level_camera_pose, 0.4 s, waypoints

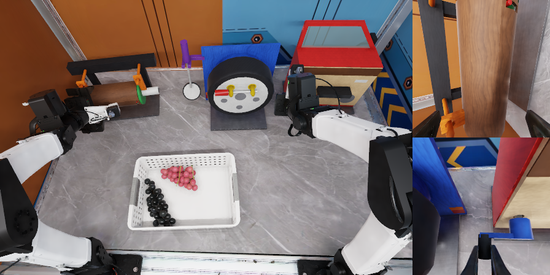R 228 622 498, 6 63 78, 100 1 -8, 16. L -389 577 477, 9 48 87, 5 87 -49, 98. Camera 720, -5 86 50, 100 6 0
R557656374506563578600501492016 L403644369509548587505587451098

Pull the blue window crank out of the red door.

R556655370506563577600501492000 L403644369509548587505587451099
